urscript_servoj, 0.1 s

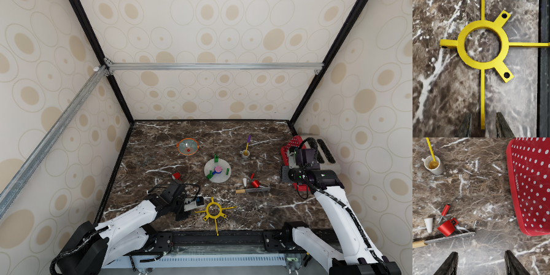R joints 2 53 53 -58 5 7, 238 -311 189, 53 -6 -85, -11 -99 0, 51. L joints -39 58 20 -24 25 38, 122 113 44, 6 -60 -80, -99 -11 1, 25. Camera -120 66 885, 63 -2 -77, -2 -100 1
servoj([0.0338, 0.9320, 0.9330, -1.0100, 0.0954, 0.1277]) # right
rq_move(114) # right
servoj([-0.6736, 1.0086, 0.3483, -0.4237, 0.4422, 0.6705]) # left
rq_move(187) # left

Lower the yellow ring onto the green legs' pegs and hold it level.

rq_move(117) # right
servoj([-0.6672, 0.9889, 0.3325, -0.3800, 0.4747, 0.6588]) # left
rq_move(186) # left
